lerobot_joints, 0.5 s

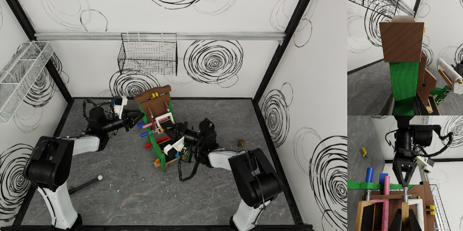R joints 21 100 45 55 -46 -89, 367 -27 220, 38 93 0, 1 0 100, 8. L joints -12 110 57 52 51 -17, 452 86 214, 46 -89 0, -85 -44 31, 26. Camera -125 -53 897, 64 -1 -77, -1 -100 1
{"right_j1.pos": 21.3, "right_j2.pos": 99.6, "right_j3.pos": 44.5, "right_j4.pos": 54.7, "right_j5.pos": -46.2, "right_j6.pos": -89.3, "right_grip.pos": 8, "left_j1.pos": -11.6, "left_j2.pos": 110.5, "left_j3.pos": 57.5, "left_j4.pos": 51.5, "left_j5.pos": 51.5, "left_j6.pos": -17.1, "left_grip.pos": 28}

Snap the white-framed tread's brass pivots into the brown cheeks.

{"right_j1.pos": 21.3, "right_j2.pos": 101.8, "right_j3.pos": 45.9, "right_j4.pos": 55.3, "right_j5.pos": -46.0, "right_j6.pos": -89.3, "right_grip.pos": 0, "left_j1.pos": -11.6, "left_j2.pos": 110.5, "left_j3.pos": 57.5, "left_j4.pos": 51.5, "left_j5.pos": 51.5, "left_j6.pos": -17.1, "left_grip.pos": 23}
